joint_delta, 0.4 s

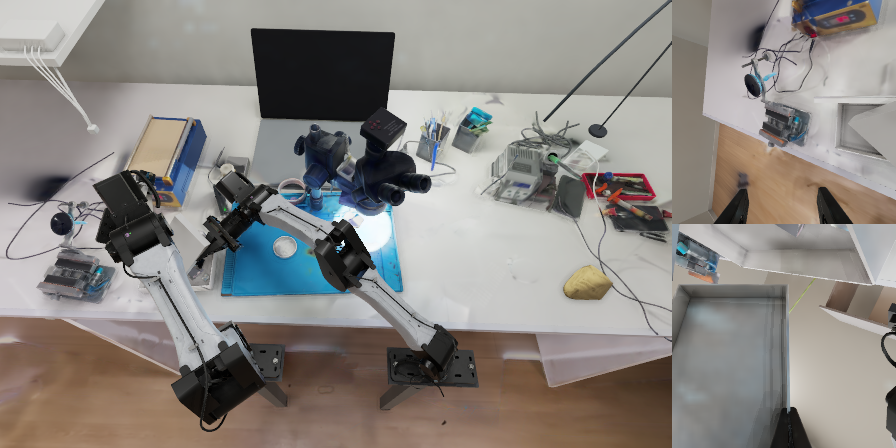R joints 54 157 145 -46 -73 101, 213 334 134, -68 69 -25, -59 -72 -37, 2. L joints 37 58 67 -53 -19 45, 191 441 287, 35 67 -65, 13 -72 -68, 47. Camera -171 4 928, 52 1 -85, 3 -100 1

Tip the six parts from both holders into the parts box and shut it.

R494512519496459507498 L500500500500500500499
